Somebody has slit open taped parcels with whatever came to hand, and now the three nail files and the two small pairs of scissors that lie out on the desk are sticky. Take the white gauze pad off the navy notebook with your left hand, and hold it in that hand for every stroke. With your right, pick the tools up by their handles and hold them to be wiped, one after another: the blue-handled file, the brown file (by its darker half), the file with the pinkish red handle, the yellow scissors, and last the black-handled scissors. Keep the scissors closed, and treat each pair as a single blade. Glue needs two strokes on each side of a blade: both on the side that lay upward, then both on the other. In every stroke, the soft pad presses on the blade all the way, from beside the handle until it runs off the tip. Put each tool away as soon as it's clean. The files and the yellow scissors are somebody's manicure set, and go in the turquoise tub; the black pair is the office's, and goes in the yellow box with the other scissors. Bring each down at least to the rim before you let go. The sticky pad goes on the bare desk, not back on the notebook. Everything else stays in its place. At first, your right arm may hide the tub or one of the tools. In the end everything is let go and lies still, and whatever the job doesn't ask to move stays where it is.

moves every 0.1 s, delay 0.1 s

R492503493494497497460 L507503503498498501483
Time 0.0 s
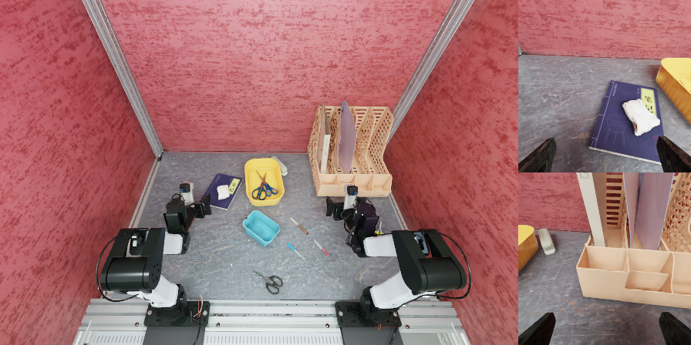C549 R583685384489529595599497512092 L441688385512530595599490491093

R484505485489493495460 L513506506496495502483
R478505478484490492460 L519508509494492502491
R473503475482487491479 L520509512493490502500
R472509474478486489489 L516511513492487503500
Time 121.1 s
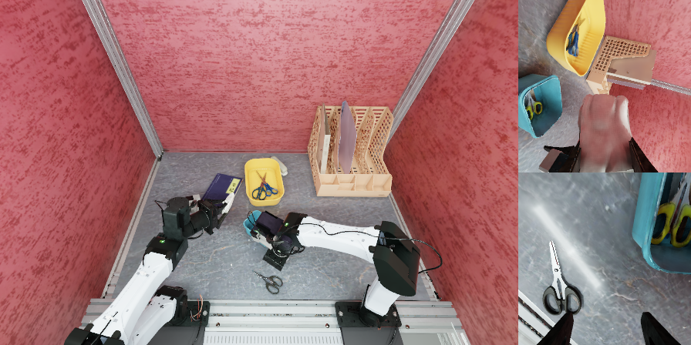C549 R517698325490599506552500585060 L477661356566531568509407535037

R494496483506501510500
R494496486505501509500
R494496487505502508500
R497498484504501507500
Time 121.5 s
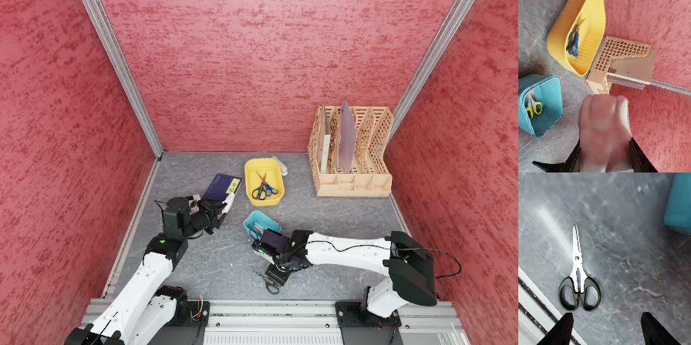C549 R518700317486599509551500586060 L477661356566531568509407535037

R497495488503501506500
R496494492503502506500
R496494494503502506500
R498495492503501506500
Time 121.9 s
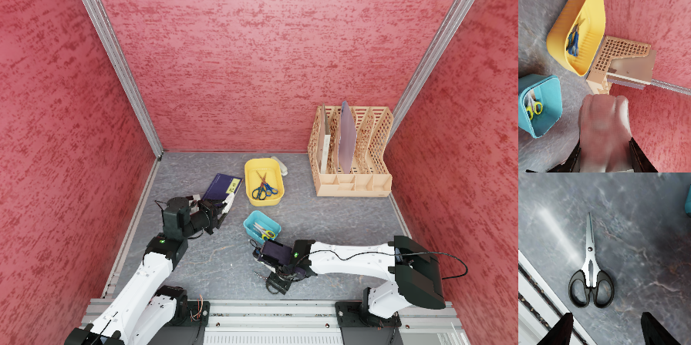C549 R518701311484598510550500586060 L477661356566531568509407535037

R498494493503501505500
R497493495503501505500
R496493495503501505500
R498494495502501505500
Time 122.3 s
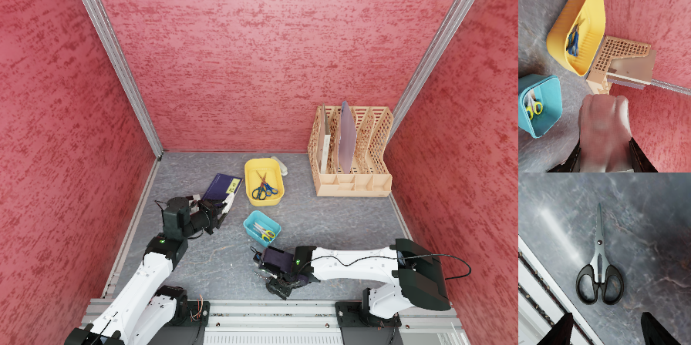C549 R519702308483598510550499587060 L477661356566531568509407535037

R499495495502501505500
R498493498502501505500
R496492501502501505500
R496492503502501505500
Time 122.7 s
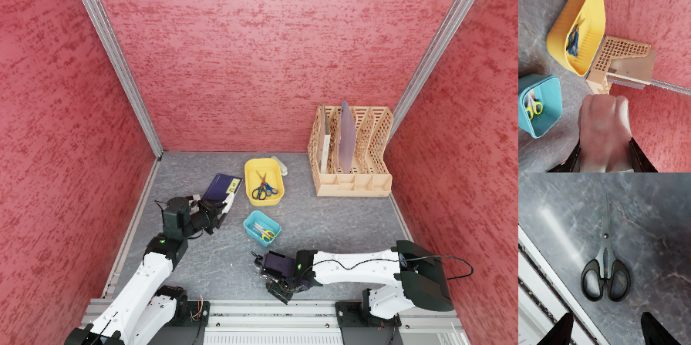C549 R519703306483598510550499587060 L477661356566531568509407535037

R496492503502501505500
R496492503502501504500
R497492503502501504500
R497493502502501504500
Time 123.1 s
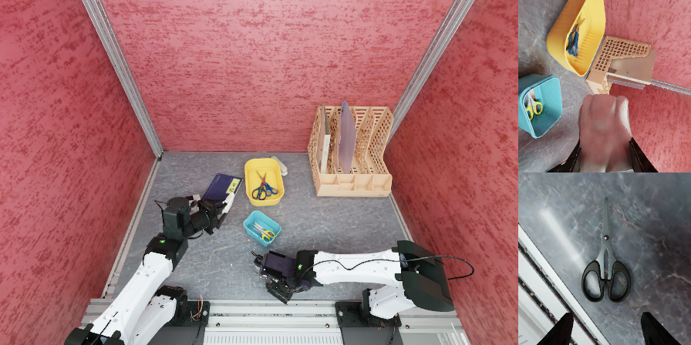C549 R519702306481598511551500586060 L477661356566531568509407535037

R498495502502500503500
hold
hold
hold
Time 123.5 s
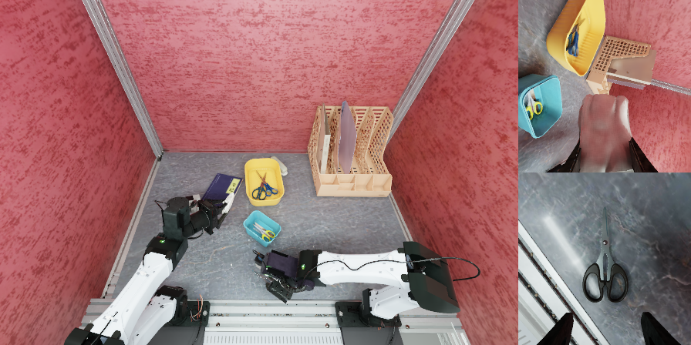C549 R518701307479597513551500586060 L477661356566531568509407535037

hold
R498510500500501499518
R497516501500502499518
R497518502499502499509
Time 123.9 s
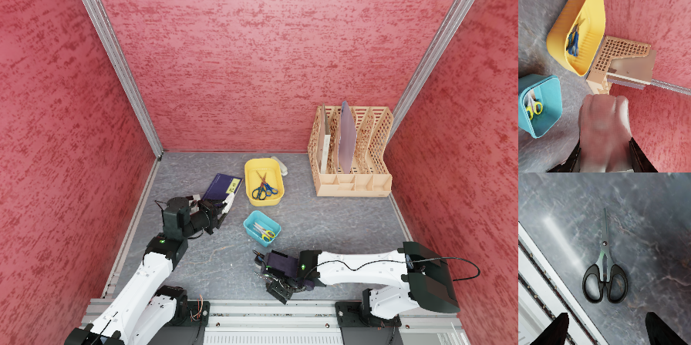C549 R518701307478597513551500586072 L477661356566531568509407535037

R497520502
R497518502
R497516502
R497515501
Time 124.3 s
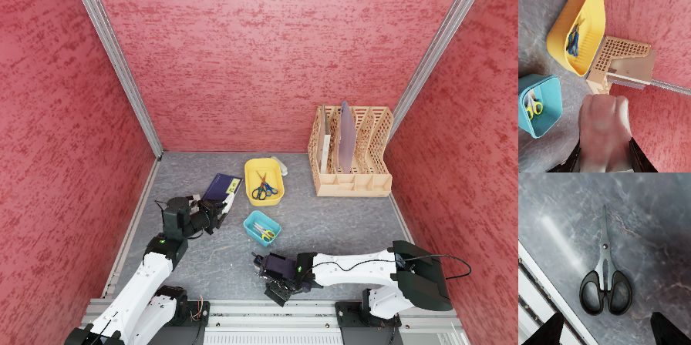C549 R517706307479597513552499586077 L477661356566531568509407535037

R498514501
R498514501
R500514501
R500513500
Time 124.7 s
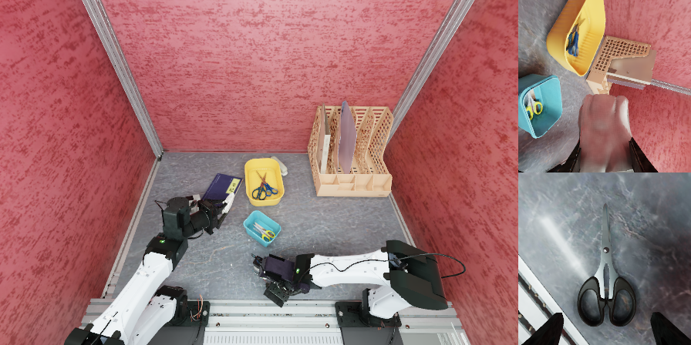C549 R517709307478597514552500586077 L477661356566531568509407535037

R500510500
R500508500
R500506500
R501506500
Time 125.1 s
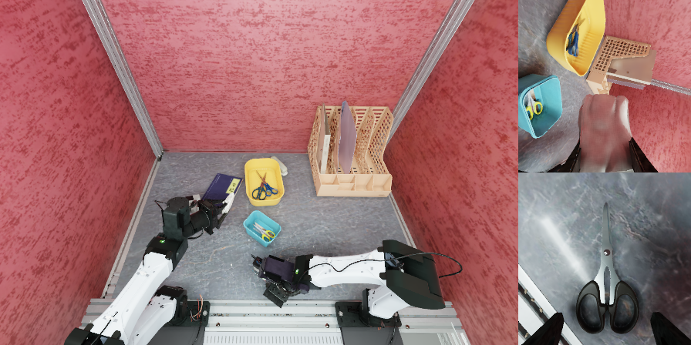C549 R516710307478597514552500586077 L477661356566531568509407535037

R502507500
R502507500
R502506500
R501503500
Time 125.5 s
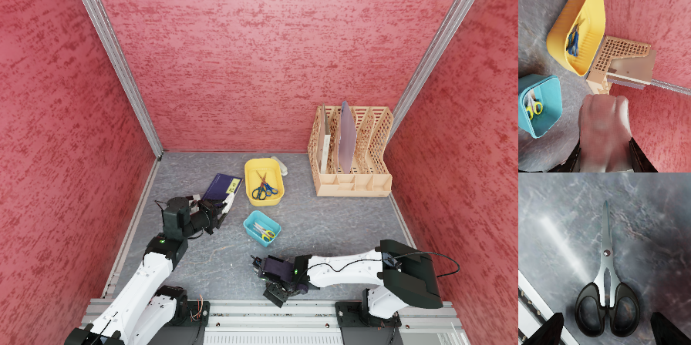C549 R517711307479597513552499585077 L477661356566531568509407535037

hold
hold
hold
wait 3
R500501500
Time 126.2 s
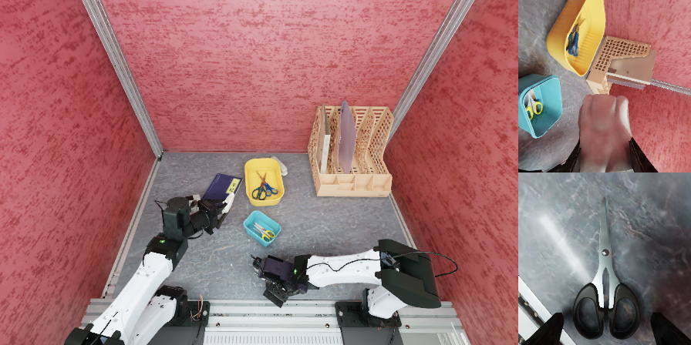C549 R517712307479597513552500585077 L477661356566531568509407535037

R499503500
R499503500
hold
hold
hold
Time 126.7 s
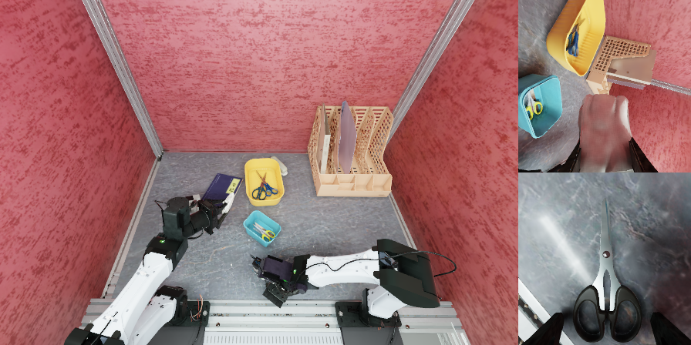C549 R516712307479597513552500585077 L477661356566531568509407535037

R500501500500501500460
R500501500500501500460
R501501500500501500460
R502501499500500499460
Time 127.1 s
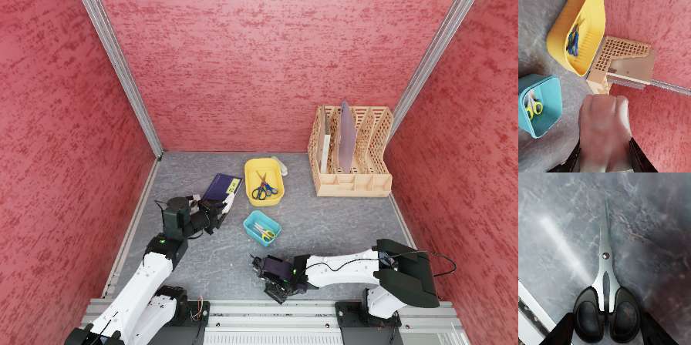C549 R516712308479597513553500585057 L477661356566531568509407535037

R502501499500500499460
R502501499500500499460
R502488499499500500490
R502474500
R504461504497501501490
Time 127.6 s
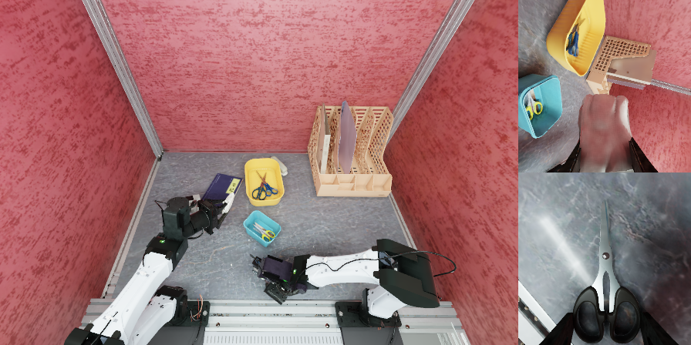C549 R516712307479597513553500585057 L477661356566531568509407535037

R503449509497502504490
R503446520497503506490
R507450524496501506490
R511458529495500505490
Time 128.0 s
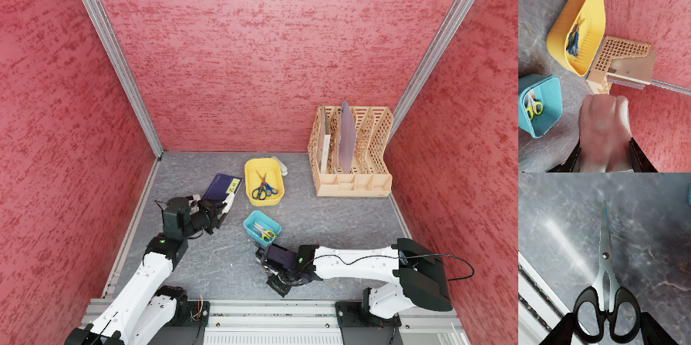C549 R518701312478597510558504581057 L477661356566531568509407535037

R514464530495499505490
R513465530495498506490 L512499497500504500490
R511464530495497507490 L525497495500508500490
R510462531495496508490 L537495493500511500490
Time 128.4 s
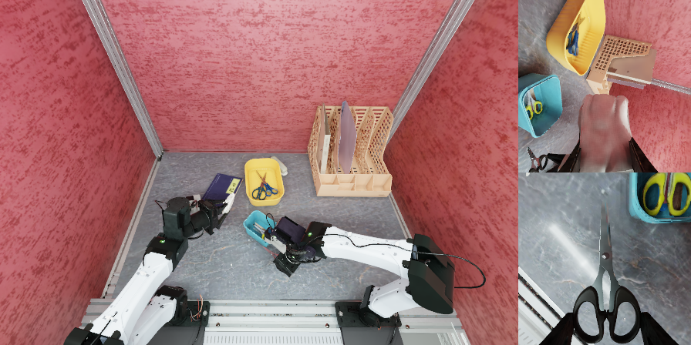C549 R524695323477597506563511577057 L479661355568532566510407535037

R509462531496496509490 L542492494501512500490
R510465530495495508490 L542489495502512499490
R511469529495495507490 L542487496502511498490
R511471529494495506490 L542487497502511498490
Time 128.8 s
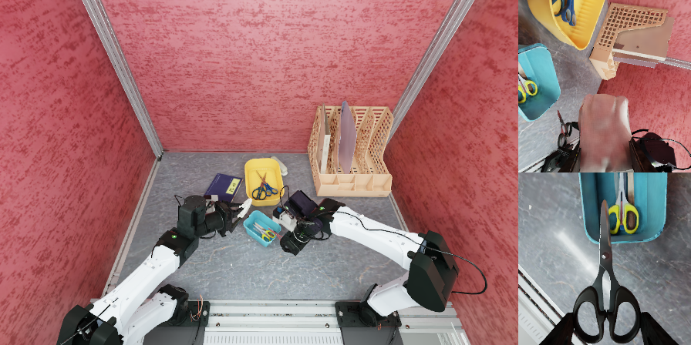C549 R529685338469595502565520573057 L494661351578533552517407533037

R511471528494496507490 L543487497502511498490
R511469528494496507490 L543487497502511498490
R511469527494496507490 L543488497501511498490
R506475515496495506490 L529490499501507498490
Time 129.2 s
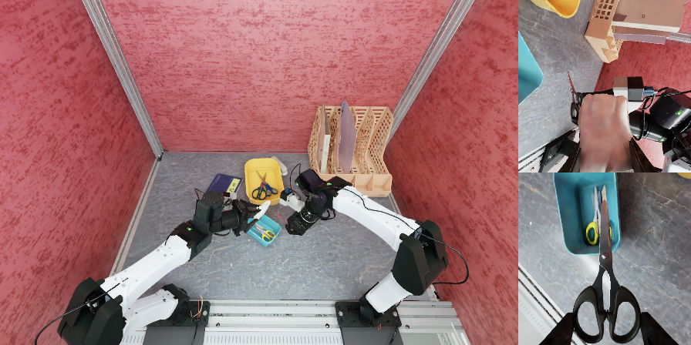C549 R533680348466594498566526570057 L507659348584533542522407531037

R505478510496495506490 L526493502501506498490
R505480506496496505490 L525495503501506498490
R503479510496497505490 L528496504501506498490
R503481510498497505490 L523496502501506498490
